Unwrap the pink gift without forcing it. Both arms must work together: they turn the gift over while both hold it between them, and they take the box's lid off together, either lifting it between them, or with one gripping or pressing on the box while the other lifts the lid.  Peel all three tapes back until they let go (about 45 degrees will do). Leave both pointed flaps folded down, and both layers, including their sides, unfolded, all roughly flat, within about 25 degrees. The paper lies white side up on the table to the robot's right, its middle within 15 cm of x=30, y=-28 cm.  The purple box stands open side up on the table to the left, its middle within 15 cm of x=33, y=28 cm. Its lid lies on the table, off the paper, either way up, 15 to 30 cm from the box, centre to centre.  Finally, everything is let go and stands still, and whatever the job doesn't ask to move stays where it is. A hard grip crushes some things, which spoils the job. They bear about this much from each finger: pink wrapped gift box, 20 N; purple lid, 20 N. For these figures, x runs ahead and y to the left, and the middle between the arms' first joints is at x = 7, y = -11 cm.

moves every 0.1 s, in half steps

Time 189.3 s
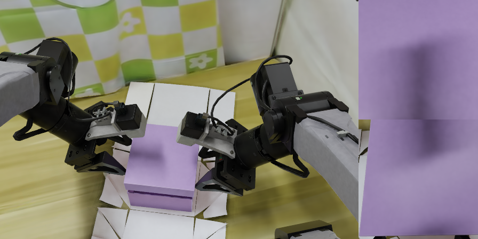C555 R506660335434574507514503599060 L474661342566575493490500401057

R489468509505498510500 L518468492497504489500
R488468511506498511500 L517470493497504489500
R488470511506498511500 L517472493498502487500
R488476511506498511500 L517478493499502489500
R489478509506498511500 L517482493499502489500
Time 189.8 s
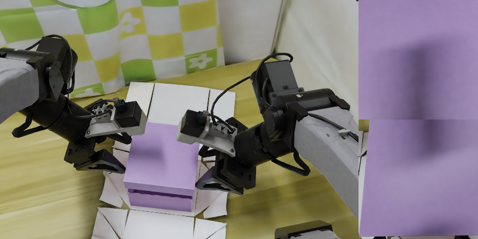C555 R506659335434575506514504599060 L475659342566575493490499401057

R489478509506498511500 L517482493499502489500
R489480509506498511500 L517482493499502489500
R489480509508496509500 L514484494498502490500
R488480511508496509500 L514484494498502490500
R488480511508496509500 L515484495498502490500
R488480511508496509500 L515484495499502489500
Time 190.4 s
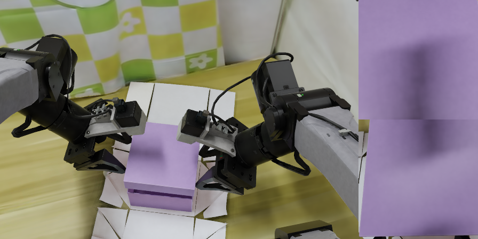C555 R507659335434574506514504599060 L475659341566575493490499401057

R488480511508496509500 L515484495499502489500
R488480511508496509500 L515484495499502489500
R488480511508496509500 L515484495499502489500
R488480511508498509500 L515486495499502489500
R488482511508496509500 L515484495499502489500
R488482511508496509500 L515486495499502489500
R474478517508492509500 L501482496499498489500
R459476522508486509500 L486480495499492489500
R432476531508478509500 L459480495499482489500
R411480539508472509500 L439484496499476489500
R430486534508478509500 L457490497499482489500
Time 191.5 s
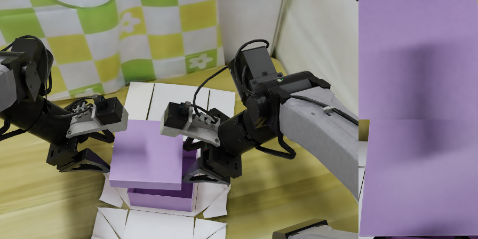C555 R500657337433574500505505600060 L468657341566575498498499400057

R427488537508478509500 L457494500502482489500
R421490537508474509500 L450496498502480489500
R413488537509472511500 L446498497502478489500
R406490542511470512500 L441498500504476490500
R403492539511470512500 L440502498502476491500
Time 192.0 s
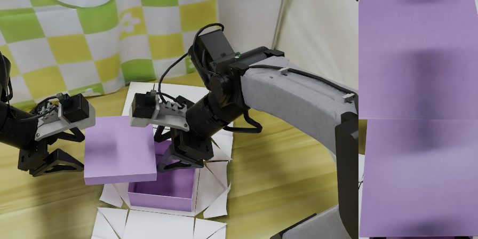C555 R487657342434574488489507599060 L454656341566574509515499401057

R400494539511468512500 L438506498502474491500
R397498540512466514500 L436512496502474491500
R396502538511466515500 L436516496502474491500
R400504537511468515500 L442518499502476491500
R400512531508468515500 L442526499504476493500
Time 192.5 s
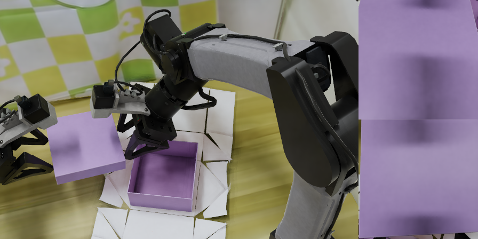C555 R471660349437575477472506596060 L439658341564574522534499406057

R401516527506466514500 L443532497504476493500
R403520521505468512500 L446536497503478494500
R407530516503468511500 L449544497501480493500
R410536513502468513500 L452552497500480492500
R418538507501470511500 L459558495497482492500
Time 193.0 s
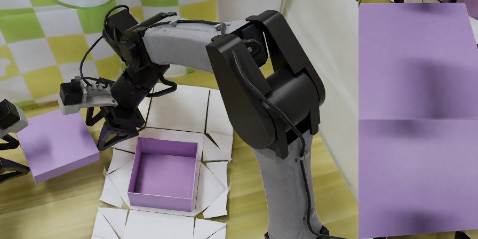C555 R456666356440574469457504590060 L427662342559573535549503413057

R422548503499472510500 L464570492497484492500
R426552498499472507500 L465578491495484490500
R435552495499476507500 L471578490495486490500
R446550489498478509500 L478574491494488492500
R465542482496484507500 L491562492495492493500
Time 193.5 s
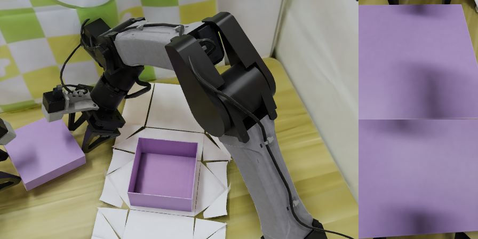C555 R447675360443574463448503585060 L420672342556572540556502417057

R472532480498486509500 L497552492497496495500
R476522479498490509500 L500542492497496495500
R476516479498490509500 L500534492497496495500
R485518484496490507500 L491532484497496495500
R495520490496490507500 L483534477495496493500
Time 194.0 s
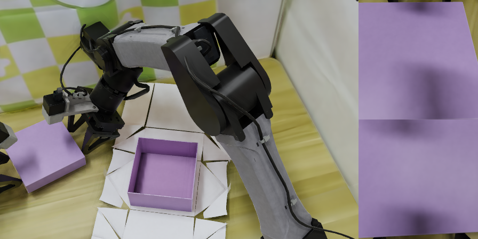C555 R446676360443573462446502584060 L419675342556571541557503418057

R508514497495492506500 L471526469494496495500
R522510506497492503500 L464518462493498496500
R523482510 L471484463491500498500
R525456509500496494500 L473456470490500502500
R551450497498506490500 L496456478487498502495
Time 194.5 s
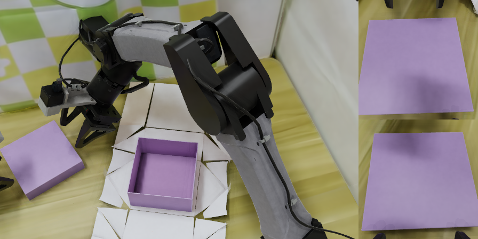C555 R444670361439568460443497582060 L417670341560568542557501418056

R577452483498514487500 L516464476485496502495
R598450472496520486500 L531476474480494501500
R580468480496516486500 L523496478479494503500
R576478485498520487500 L524504479476490500492
R584492478495522485500 L526506480474488499492
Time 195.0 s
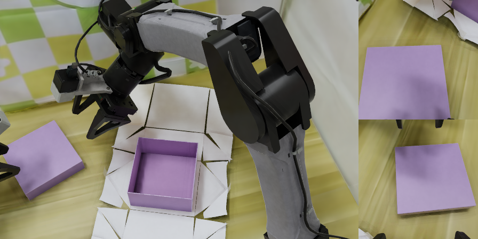C555 R454658357435567464450497587060 L424661341562567541556499417048

R595494472493524483500 L531506480473488500500
R595482481501528487500 L537504480473486500492
R595480481502528489500 L539508481473484500492
R590492481501526487500 L532512483475484501500
R590502481501528487500 L529514488476482503492
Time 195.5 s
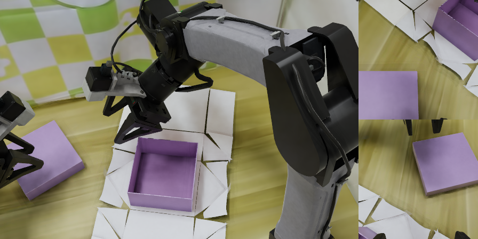C555 R468651351431567472462499592060 L436657340565567536557489418038

R595512478499530486500 L527516494476482506492
R589518478498528485500 L520520499481482507500
R591520482501528484500 L519522506482482508492
R594526479501530484500 L519526509484480509492
R589534478499526483500 L512526511486482512500
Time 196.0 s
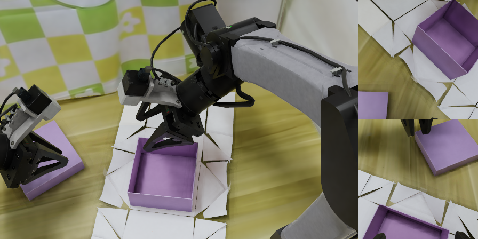C555 R483647346427566484479500598060 L449655338569566529557474422023

R591538477499526483500 L512528514488482513492
R595544475498528485500 L514530518488480513492
R590552471495526482500 L510534519489480515500
R592554467496524483500 L511536521489480515493
R587556465495522485500 L509536526492478515494
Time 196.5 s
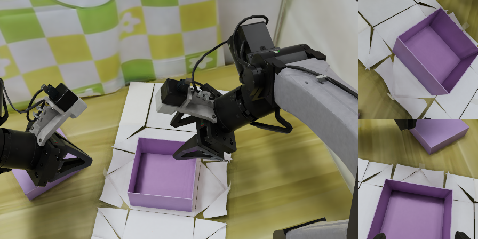C555 R497649343425566499496498600060 L460655337571566524557465426010

R589562461493520483500 L509536526494478516500
R565554464492512485500 L492532527498480517500
R552550463491508486500 L485532532501480517495
R546550463491506486500 L482532532502480518495
R549552463491508486500 L486534531502482518500
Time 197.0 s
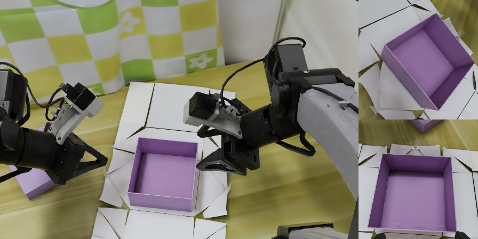C555 R506653341426567506506497600060 L466656337572566522559460430000

R545548462489506488500 L485534529504484520500
R541546464491504489500 L479534529505484518500
R535544464489502488500 L476534530505484518500
R531542463490502491500 L476534530505484518500
R528540463490502491500 L476534530507484519500
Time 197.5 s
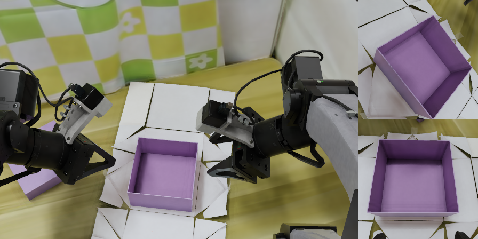C555 R512656340427567511511496599060 L469657337572567521559457432000

R529540462488502489500 L478536531507484519500
R525538463488502489500 L475536531507484519500
R521534465487500491500 L471532533508486518500
R518534465487498491500 L466532532508486518500
R514532467487498491500 L465532530508486518500
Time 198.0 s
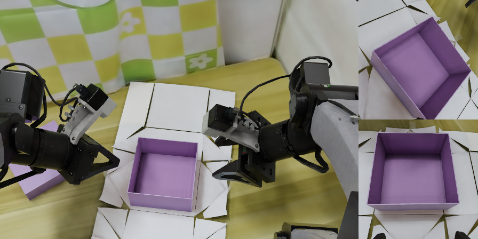C555 R514657340427567513513495599060 L471657337572567521560457433000

R514532467487498491500 L465532530508486518500
R512532465484500491500 L465532530510486519500
R512532465484500491500 L469530529508488518500
R511526472487500491500 L472524526507490517500
R512518484492500491500 L477516520505492512500
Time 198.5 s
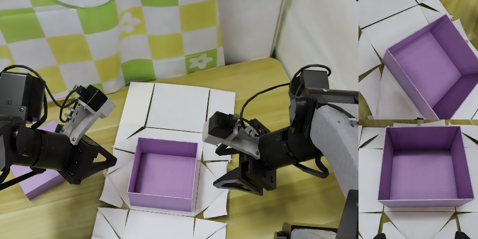C555 R514660336428568509512500599060 L469660340567570525564462433000

R509512492497500492500 L482512514503494508500
R507510495498500493500 L490506505
R504506498 L496504502
hold
hold
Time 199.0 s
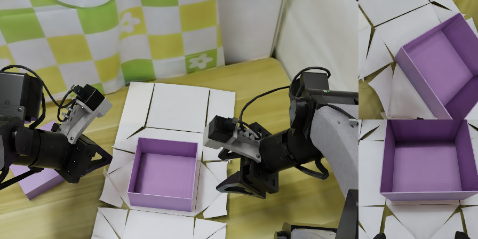C555 R515662335430571508512501599060 L467661341564572527567465435000

hold
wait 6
R488514508 L510514501
R475532516501498501500 L516532503499498499500
R466546523 L523544504
R466548532 L525544509
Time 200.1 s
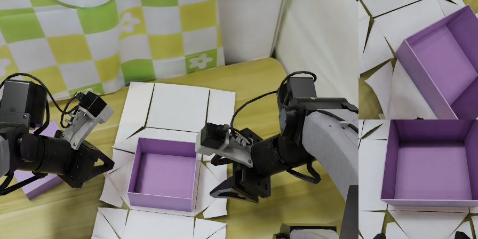C555 R512666334430571504509503600060 L467667341564572526567462436000

R475536537504504501500 L523528513
R478528537506506500500 L525520514507498501500
R479524532506506500500 L525518511507498501500
R480524525506506500500 L526518507
R486520522504506501500 L520514507
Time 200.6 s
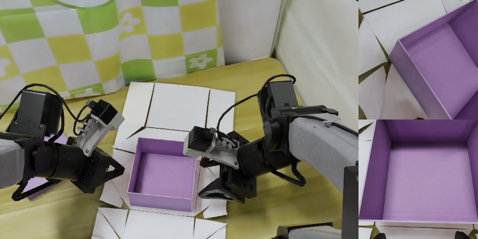C555 R508671337430571505509503600060 L471672341565571526567462436000

R488514522504506501500 L517506508
R487508521 L519502506
R484504518 L520500502
R485502516503502503500 L520500499503502500500
R488500516504500504500 L520496499503504497500
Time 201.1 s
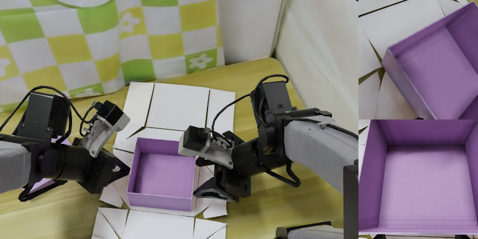C555 R506672338429571506510502599060 L473672341565571527567463436000

R489498515504500504500 L518494498503504497500
R491498513504500504500 L517496499
R489498512 L515496498
R492498512 L514496499
R492498512 L514496499
